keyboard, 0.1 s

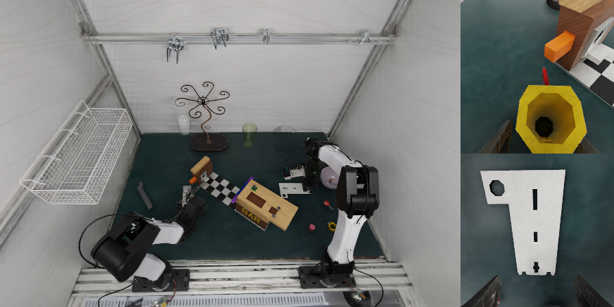R 359 831 526, -1 100 -1, 0 1 100, 78. L -175 851 435, -19 54 82, 98 3 20, 53. Camera 887, 1 76 65, 100 -1 0

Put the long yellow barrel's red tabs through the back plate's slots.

L> r1
